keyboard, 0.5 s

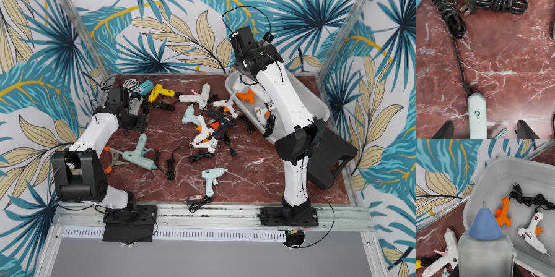R 147 608 639, 19 70 69, 83 26 -49, 40. L -298 799 518, 11 89 44, 98 -3 -19, 57. Camera 928, -1 87 49, 100 2 0

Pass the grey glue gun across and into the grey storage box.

R> a1 x40 L> d1 r2 s1 k1
